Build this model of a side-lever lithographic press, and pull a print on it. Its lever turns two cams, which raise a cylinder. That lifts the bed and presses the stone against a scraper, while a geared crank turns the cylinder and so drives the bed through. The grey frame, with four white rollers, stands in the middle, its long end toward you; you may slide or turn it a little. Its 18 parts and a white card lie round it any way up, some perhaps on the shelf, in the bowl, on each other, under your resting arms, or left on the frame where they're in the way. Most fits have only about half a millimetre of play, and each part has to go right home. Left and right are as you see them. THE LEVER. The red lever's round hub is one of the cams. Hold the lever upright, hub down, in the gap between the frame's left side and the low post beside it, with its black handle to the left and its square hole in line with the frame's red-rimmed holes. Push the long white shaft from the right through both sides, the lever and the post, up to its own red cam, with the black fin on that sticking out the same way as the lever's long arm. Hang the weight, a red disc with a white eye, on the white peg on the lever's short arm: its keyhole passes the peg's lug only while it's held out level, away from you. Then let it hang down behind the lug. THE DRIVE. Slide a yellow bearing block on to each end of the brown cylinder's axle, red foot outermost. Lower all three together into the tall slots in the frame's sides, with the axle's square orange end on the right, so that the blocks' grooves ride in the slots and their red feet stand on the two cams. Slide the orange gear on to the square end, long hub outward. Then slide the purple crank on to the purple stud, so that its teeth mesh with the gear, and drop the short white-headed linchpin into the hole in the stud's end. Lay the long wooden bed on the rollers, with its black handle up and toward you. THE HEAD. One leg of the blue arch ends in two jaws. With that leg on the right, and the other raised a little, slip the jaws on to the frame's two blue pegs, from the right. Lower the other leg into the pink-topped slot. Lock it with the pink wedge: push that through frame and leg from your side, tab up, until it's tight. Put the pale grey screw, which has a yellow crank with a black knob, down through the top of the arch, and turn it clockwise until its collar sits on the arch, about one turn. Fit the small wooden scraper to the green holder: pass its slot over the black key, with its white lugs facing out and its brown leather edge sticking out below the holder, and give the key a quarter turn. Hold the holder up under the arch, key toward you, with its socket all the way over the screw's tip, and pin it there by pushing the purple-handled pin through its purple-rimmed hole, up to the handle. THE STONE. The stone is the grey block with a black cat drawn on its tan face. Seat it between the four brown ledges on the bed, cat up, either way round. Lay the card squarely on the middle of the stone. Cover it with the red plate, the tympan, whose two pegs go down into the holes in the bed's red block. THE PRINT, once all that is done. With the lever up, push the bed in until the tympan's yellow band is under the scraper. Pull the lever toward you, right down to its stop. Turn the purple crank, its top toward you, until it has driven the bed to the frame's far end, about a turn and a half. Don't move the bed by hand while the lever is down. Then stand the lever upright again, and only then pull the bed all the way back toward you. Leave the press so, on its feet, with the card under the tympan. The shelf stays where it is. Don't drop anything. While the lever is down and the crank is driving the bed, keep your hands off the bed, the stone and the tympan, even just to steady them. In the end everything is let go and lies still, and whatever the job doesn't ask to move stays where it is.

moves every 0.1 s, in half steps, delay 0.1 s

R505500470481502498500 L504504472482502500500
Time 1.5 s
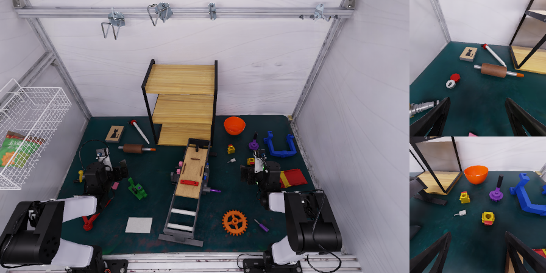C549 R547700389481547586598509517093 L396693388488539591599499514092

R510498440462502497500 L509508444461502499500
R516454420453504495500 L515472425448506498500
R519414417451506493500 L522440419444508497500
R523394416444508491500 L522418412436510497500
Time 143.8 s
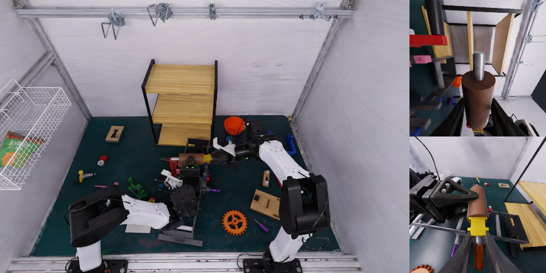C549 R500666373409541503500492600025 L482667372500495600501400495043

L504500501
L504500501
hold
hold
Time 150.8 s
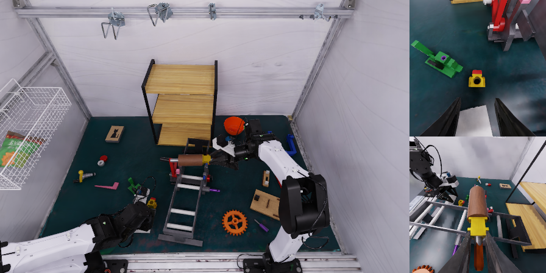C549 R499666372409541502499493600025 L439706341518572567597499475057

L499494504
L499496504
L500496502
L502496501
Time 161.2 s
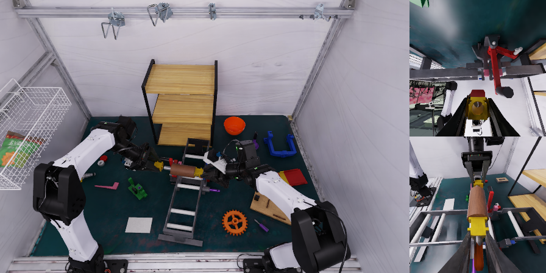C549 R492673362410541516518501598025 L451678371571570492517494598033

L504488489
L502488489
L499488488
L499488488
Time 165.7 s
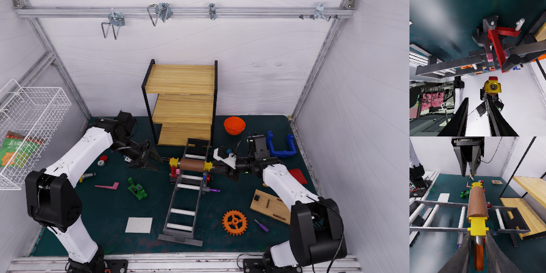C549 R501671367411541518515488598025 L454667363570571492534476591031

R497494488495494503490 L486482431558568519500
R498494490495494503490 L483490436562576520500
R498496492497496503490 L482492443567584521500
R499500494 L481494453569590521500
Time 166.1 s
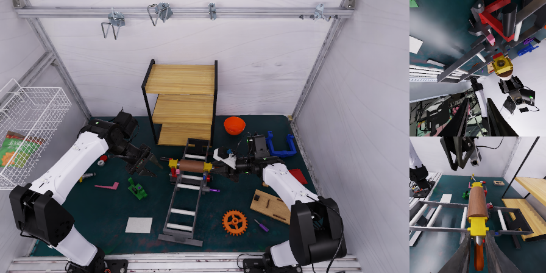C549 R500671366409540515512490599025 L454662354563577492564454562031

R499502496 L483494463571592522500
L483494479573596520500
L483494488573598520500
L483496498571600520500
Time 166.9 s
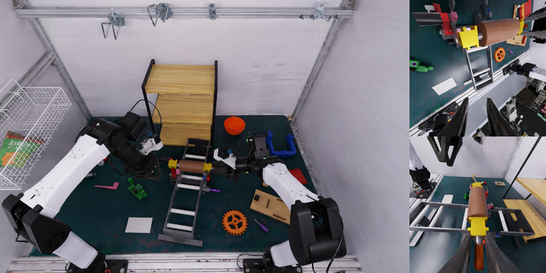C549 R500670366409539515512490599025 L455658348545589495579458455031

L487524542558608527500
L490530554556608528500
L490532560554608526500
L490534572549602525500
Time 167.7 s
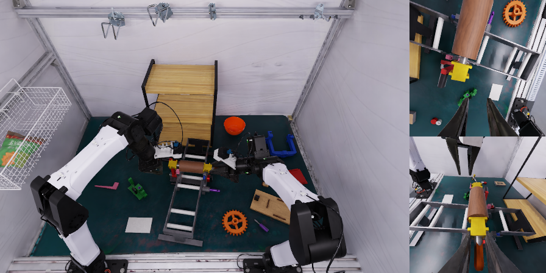C549 R500671365409539514512491599025 L456667363526597501507500400031

L491528564522546515500
L500518543515528511500
L512512524508514508500
L510508516505506505500
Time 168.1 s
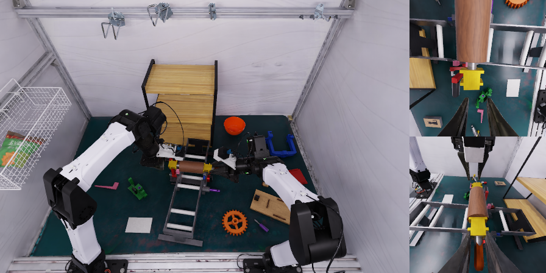C549 R500671365409539514512491599025 L457669369522597504490507401031

L505508513503504505500
L498510511503502505500
L496510511503502505500
L496510511503502505500
L496510511
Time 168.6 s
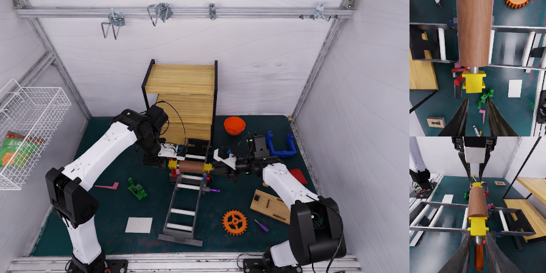C549 R500671365409539514512491599025 L458669369522597505489508401031

L496510509
L497508507
L499504504
hold
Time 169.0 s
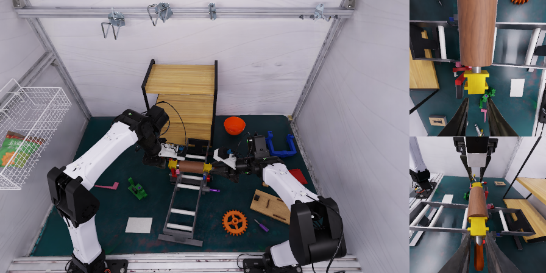C549 R500671365409539514512491599025 L457670370520598506488509401031

hold
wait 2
L509500504503498497500
L521502509509498496500
L524504507511498495500
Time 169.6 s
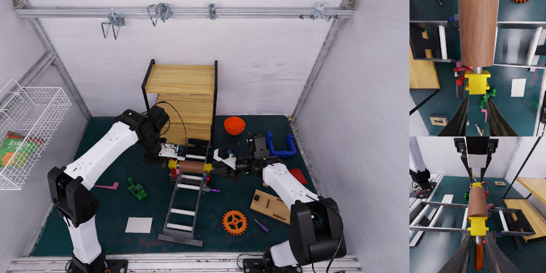C549 R500671365409539514512491599025 L459670371521598508487510401031

L522506499511498495500
L519500493507496496495
L517488494506494499495
L521478495505494497500
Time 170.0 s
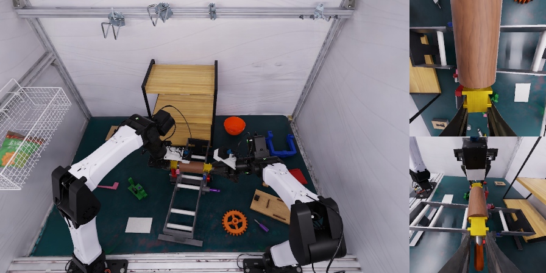C549 R500671365409539514512491599025 L463674370520598509486512402027

L523478494505496497500
L526480496505498495500
L526484496503498493500
L524486496500500492500
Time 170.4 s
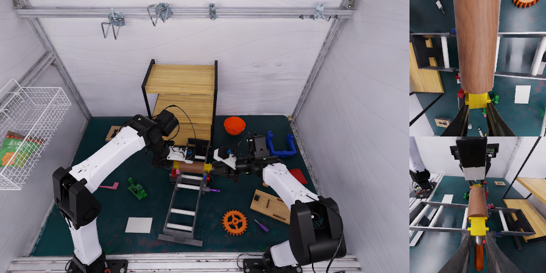C549 R500671365409539515512491599025 L464672370520597512487515402027

L523488494500500492500
L521490493498500492500
L521492493498500492500
L521492493498500492500
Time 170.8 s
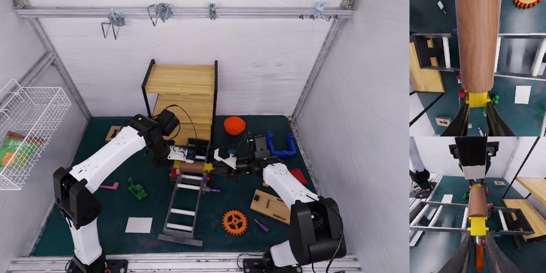C549 R501671366409539515512491599025 L465672370520597512487515402027

L521492493498500492500
L519492495500502492500
L519492495500502492500
L518494496500502492500
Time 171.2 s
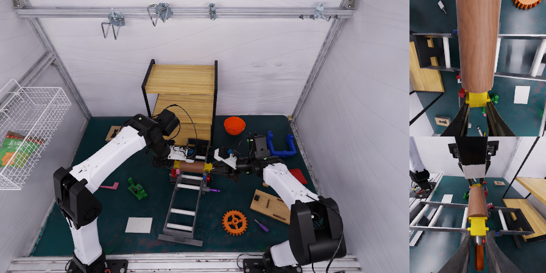C549 R501671366409539515512491599025 L465671370520597512488515402027

L518494496500502492500
L516494496500502492500
L516494496500502492500
L516494496501502494500
L516494496501502494500
L514494497501502494500
L514494499501504494500
L514494499501504494500
L514494499501504494500
L514494499501504494500
L514494499501504494500
L514494499501502494500
L514494499501504494500
L514494499501504494473
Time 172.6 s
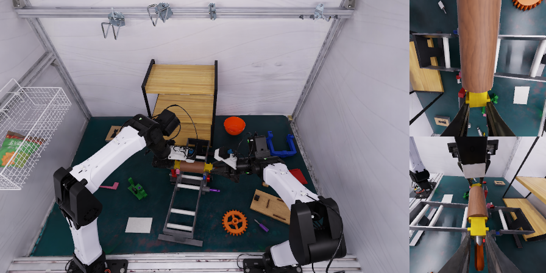C549 R501671366409540515513491599025 L465671370520597512488515402027

L514494499501504494473
L514494497501502494476
L514494497501502494476
L514494499501502494476
L514494499501502494490
L514494497501502494490
L514494497501502494490
L514494499501502494490
L514494499501502494490
L514494499501502494490
L514494497501504494490
L514494499501502494490
L514494499501502494490
L514494497501502494490
L514494497501502494490
L514494499501502494490
L514494499501502494490
R500498500 L506498499499502496490
R500500500 L498502499498500500490
L500500498498500500514
L500500500498500500505
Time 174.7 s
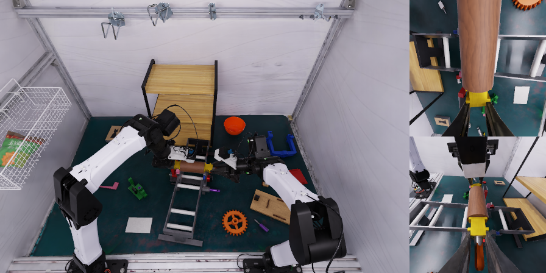C549 R501671366409540515513491599025 L465671370520597512488515402025

hold
hold
L499504502
L499504502
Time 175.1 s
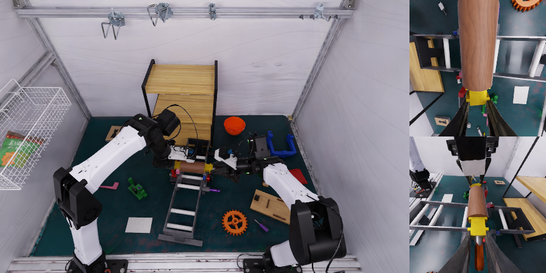C549 R501671366409540515512491599025 L466671370520597512488515402029

L499504502
hold
hold
hold
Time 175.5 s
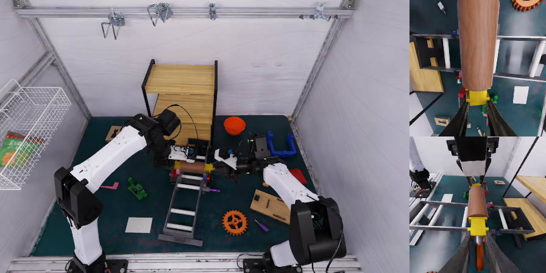C549 R501671366410540515513491599025 L466671370519597512488514402029

hold
L503500503505500497500
L506498507511502493500
L508498508515502492500
R498496499 L508494506518502490500
R496492499 L507488503520502489500
R495492497 L507486503520502489500
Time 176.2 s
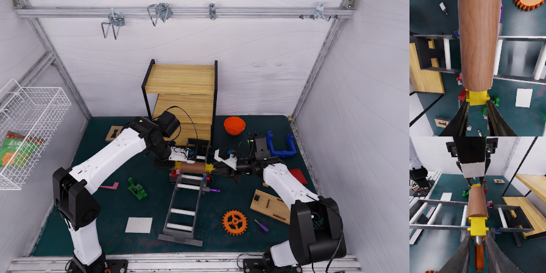C549 R502672366410541516513491599025 L466673370522596515489518402029

R495492497 L503488497517502492500
R497492497 L501492494515502494500
R498492499 L501492494513502495500
R498492499 L501492494510502498500
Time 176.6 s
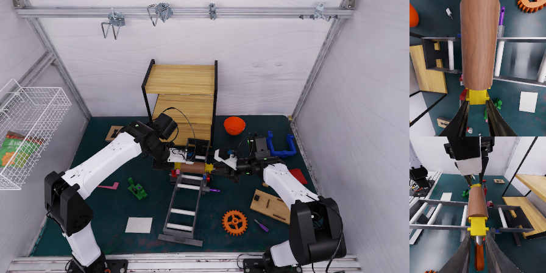C549 R502672366410541516513491599025 L466672370526595520489524403029

R498492499 L501494496508502500500
R498494499 L501494496506502501500
R498494499 L501494496506502501500
R498494499 L501494496506502501500
R498494499 L501494496506502501500
R498494499 L501494496506502501500
R498494499 L501494496506502501500
R498494499 L501494496506502501500
R498494499 L501494496506502501500
R498494499 L501494496506502501500
R498494499 L501494496506502501500
R498494499 L501494496506502501471
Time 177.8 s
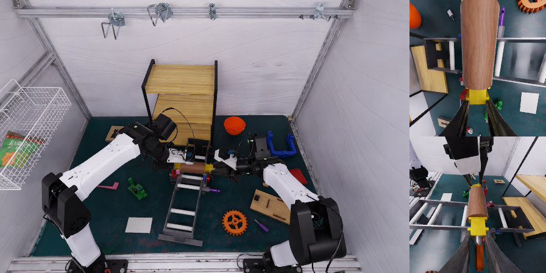C549 R502672366410541516513491599025 L466672370526594521489524404029

R498494499 L501494496506502501471
R498494499 L501494496506502499477
R498494499 L501494496506502499477
R498494499 L501494496506502499477
R498494499 L501494496506502499490
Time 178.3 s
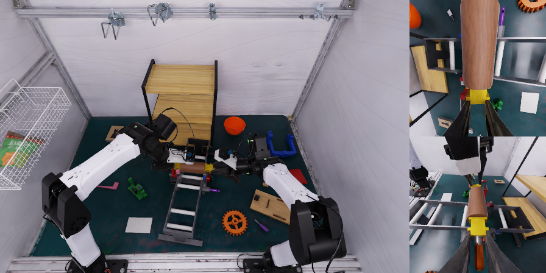C549 R502672366410541516513491599025 L466672370526594521489525404024

R498494499 L501494496
R498494500 L501496496
R498496500 L501496498
R498496500 L501496498
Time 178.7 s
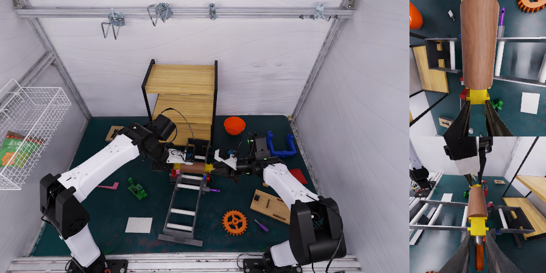C549 R501672366410540515513491599025 L466672370526594522489525404024

R498496500 L501496498
L501496498
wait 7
R499498513508502500490 L495504503495504505490
R497500523518506500490 L488510509486506510490
R494502528520506499490 L486510520482506512490
R494510526520506497490 L487520522480506513490
R496518526508506498490 L488528517478504509490
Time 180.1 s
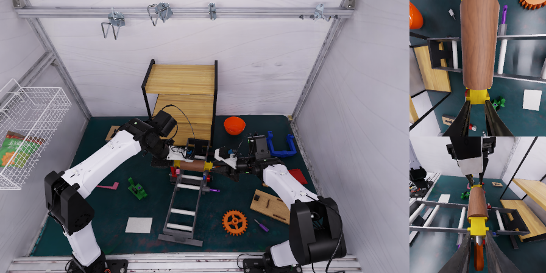C549 R501671368409538519514485598025 L466671373524595520486524404024

R495526524498504499490 L487534515475502508490
R496530526489502498490 L485538516473502506490
R496528528487502499490 L487538515473500506490
R498524525485500499490 L487534513475500506490
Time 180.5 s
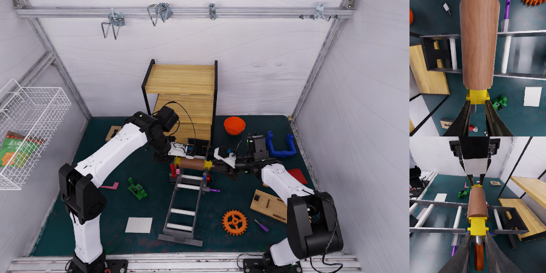C549 R501675371410538519516489598025 L465674377521597511484515402024

R497520523486500501490 L486530511477500506490
R498522519486500501490 L487532505476500504490
R499524513484500502490 L488534503474500504490
R498526511484500500490 L488536503476500504490
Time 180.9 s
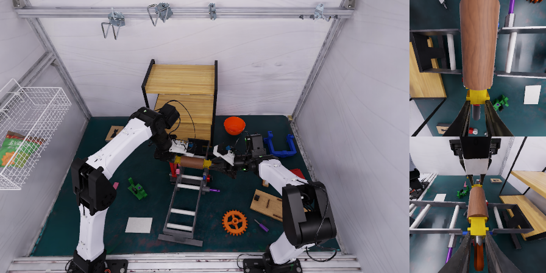C549 R500678374409538516516496599025 L465677380520598504484507402024

R496526509484500500490 L489536507478498503490
R497520505487500499490 L488528501482498502490
R499512502492500500490 L489522496484498502490
R498506500 L488514495488498503490
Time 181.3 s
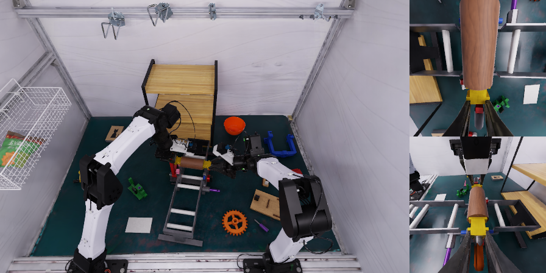C549 R500681375409539515516501599025 L465680382519598499484502401024

R498506500 L488512495490498502490
R498506500 L491514496490498502490
R498508500 L489514496490498502490
R498506500 L491514496490498502490
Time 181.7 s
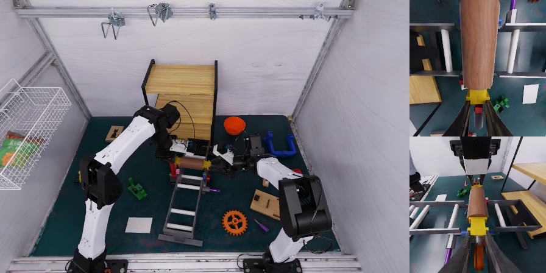C549 R500681375409539514516502599025 L465680381520598498484501401024

R498504500 L491510496492498502490
L491506496
L491504496
L493502497
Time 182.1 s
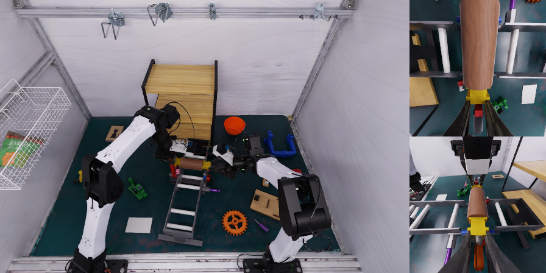C549 R500681375409539514516503599025 L464681381520598495484498401024

L493502497
L494502499
L496502499
L496502499
L496502499
L496502501
L496502501
L496502501
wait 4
R500502502 L498504500501500504490
R499504504504500501490 L501506498
R497510505 L502512500501502506490
R497516505 L502516501502502508490
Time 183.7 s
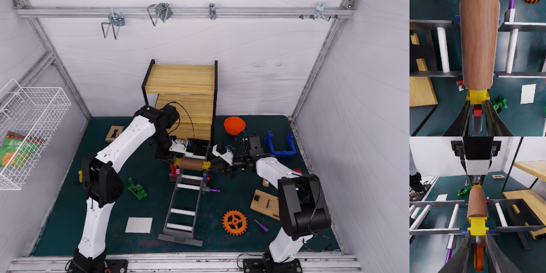C549 R499681375409539513516503599025 L464681381520598495484498401023

R499522502 L502522501501502506490
R498526500 L504526499
R500530498 L505530497
R500530498 L505530497
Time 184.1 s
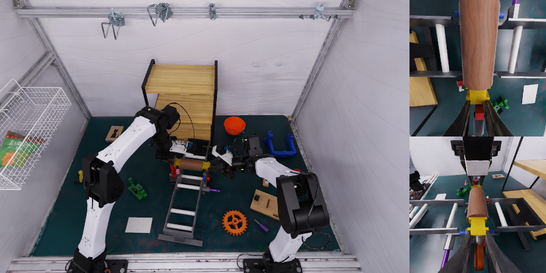C549 R499684376409539513516503599025 L464684382519598495484498401023

R500528500 L505528497
R500526500 L505526497
R500526498 L503524495
R500524498505498503490 L500520492503502503490
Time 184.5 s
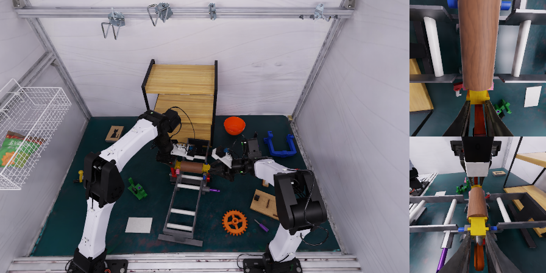C549 R499689375409540513516505599025 L464690381518598493484496401023

R500516498505498503490 L501510496
R500508498505498503490 L501500496
R500504498507498503490 L501496496
R500504498507498503490 L501496494
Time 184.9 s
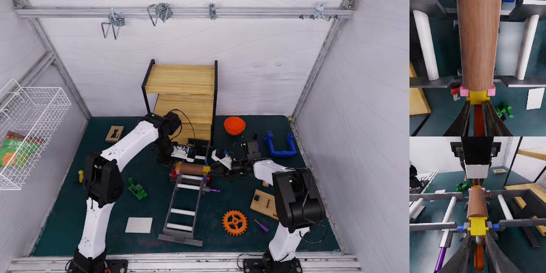C549 R499690375409540513516505599025 L464691381518598493484496401023

R500504498505500503490 L501494494
R500504498505500503490 L501494494
L501494496
L501494496
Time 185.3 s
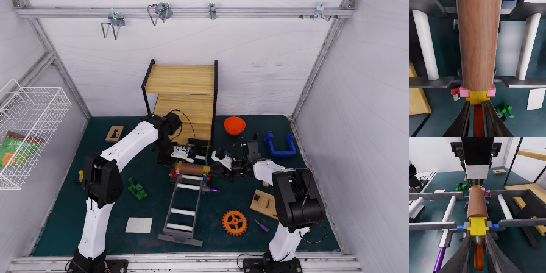C549 R499690375409540513516504599025 L464691381517598494484497401023

L501494496
L501494496
L501494498
L501496498
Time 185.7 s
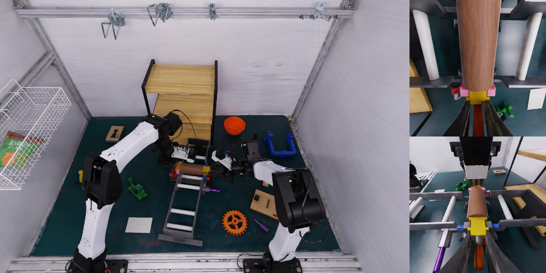C549 R499690375409540513516504599025 L464691381516599495484498401023

L501496498
L501496498
L501496498
L501496498
L501496498
L501496498
L501496498
L501496498
L501496498
L500498500498500499517
L500500500498500500517
L500500500498500500515
hold
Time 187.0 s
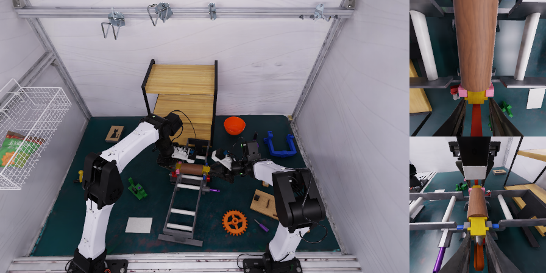C549 R499690375409540513516504599025 L464691381516599495483497401039

L499500504
L499500504
L499500504
L499500504
L499502504
L499504504
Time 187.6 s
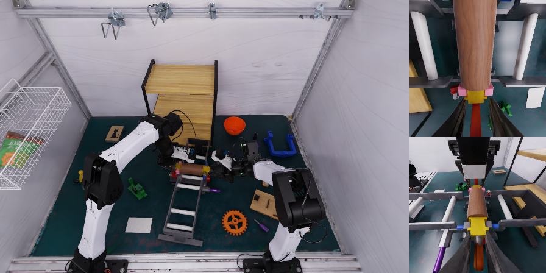C549 R499690375409540513516504599025 L464690380516599495483497401039

L499504504
L499504504
L499504504
L499504504
L499506504
L490484500
L481464498497500503500
L480442501504498501500
L472432505511498502500
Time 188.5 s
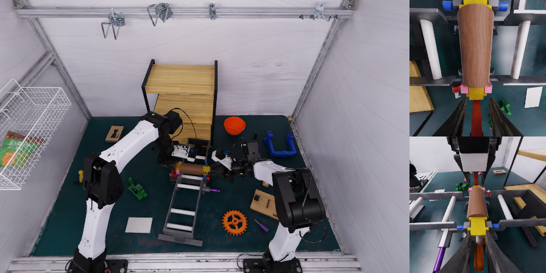C549 R499690375409540513516504599025 L466685381520598496482499402039

L461436499514498507500
R500502500 L459424500518498508500
R502510501502502500490 L459414501524496505500
R502518501 L458412504526496504500
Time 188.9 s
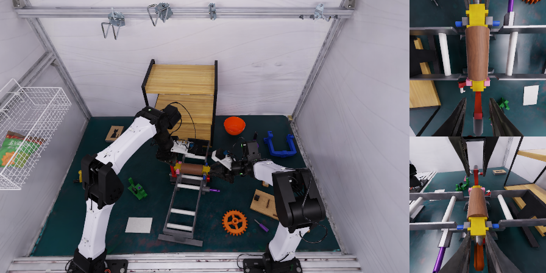C549 R499690375409540513516503599025 L466677381523597500482505402039

R503526503 L458436504520496508500
R501534504504502501490 L460460505515496511500
R501542504 L461480507509494512500
R501550504503502497490 L462486505509494512500
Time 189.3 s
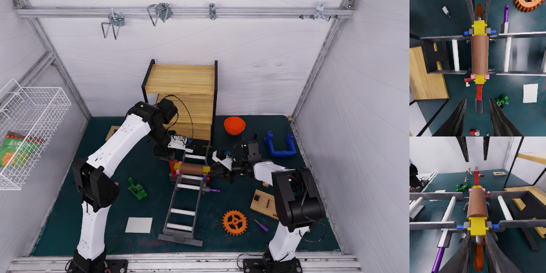C549 R499691375408536513514501599025 L465672380524597504481508402039

R502562501499504494490 L463486507509494512500
R502572500496506491490 L463486509509494512500
R502570500495506487490 L466486506509494510500
R502570500492508483490 L472490505506496509500
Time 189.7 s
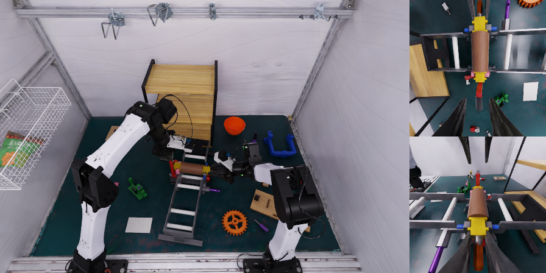C549 R499691375406531512512500599025 L463671381521597507483510402039

R504570499491510481490 L484496502503498505500
R504570499491510481490 L494502499
R504570499491510480490 L498508500
R504570499491510480490 L500506500
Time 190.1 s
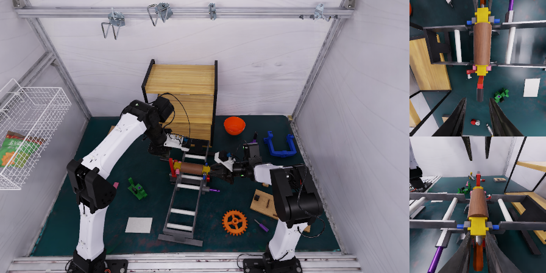C549 R499691375405530512512499599025 L461669381519598509483512402039

R504570499491510480490 L502504500
R504570499491510480490 L502504500
R504570499491510480490 L502504500
R504570499491510480490 L502504500
R504570499491510480490 L502504500
R504570499491510480490
R504570499491510480490
R504570499491510480490
R504570499491510480490
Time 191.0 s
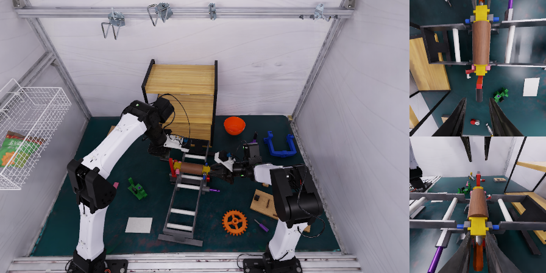C549 R499691375405530512512499599025 L460670381519598508483511402039

R504570499491510480490
R504570499491510480490
R500500500500500500490 L500500500
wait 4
R498508499494500491490
R497514497488502482490
R498510500492502485490
R499508502500502490490
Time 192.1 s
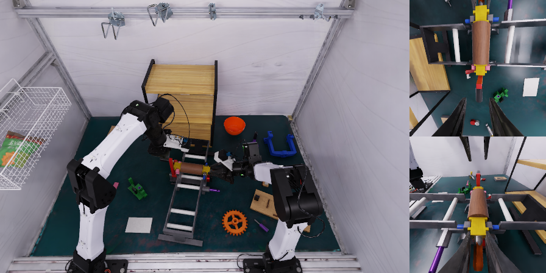C549 R499691375406533510511502599025 L460670381519598508483511402039

R502510501504502491490
R504510501504504491490
R502510500504504489490
R501510496501504487490
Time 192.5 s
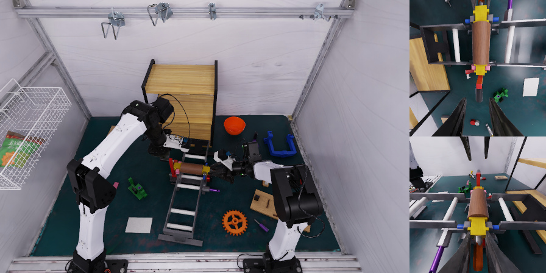C549 R499691375406533510511502599025 L460670381519598508483511402039

R499510496499502488490
R497508495499502488490
R495508497498502490490
R493506497498502492490
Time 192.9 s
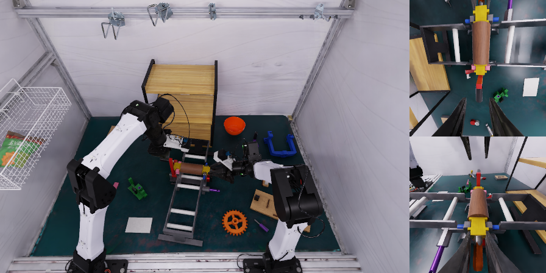C549 R499691375406533510511501599025 L460670381519598508483511402039

R496508499498502492490
R496508501499504494490
R498508500500504492490
R500510500502504491490
R500516502500504490490
R502522501500504490490
R502530500498504490490
R502538500497504488490
R502536500497504488490
R502536500498504490490
R502536500498504490490
R502536500498504490490
R502536500497504488490
R502536500497504488490
R502536500498504490490
R502536500497506488490
R502536500497506488490
R502536500498504490490
R502536500498504490490
R502536500497506488490
R502536500497506488490
R500514498496504493490
R498492499495502497490
R498492499
R498494499
R498494499
R498494499
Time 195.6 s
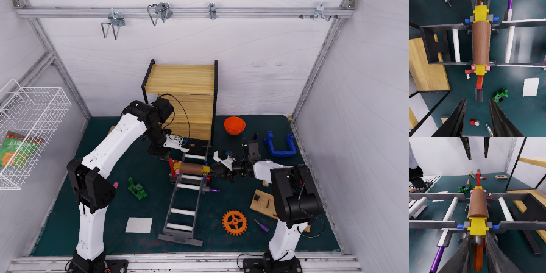C549 R499691376406534510511502599025 L460670381519598508483511402039

R498494499
R498494499
R498494499
R498494499
R498496499
